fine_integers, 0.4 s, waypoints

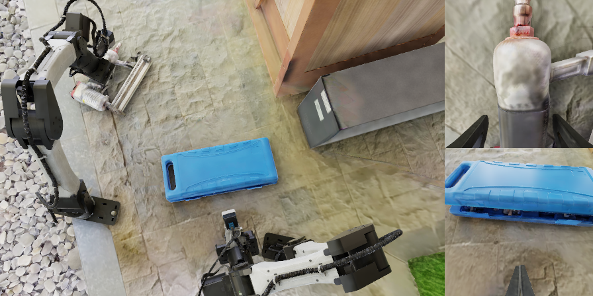R 31 -110 100, 67 32 -67, 45 -89 1, 0. L 405 372 26, 11 -4 -99, -25 -97 1, 70. Camera 13 -91 1136, 21 4 -98, 20 -98 0
3053,-11038,10029,-26472,-6335,-11760,0,40484,37154,2636,30859,-3954,1797,6961

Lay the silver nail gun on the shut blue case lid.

3055,-11035,10030,-26471,-6347,-11759,0,40440,37005,2623,30811,-3929,1773,0
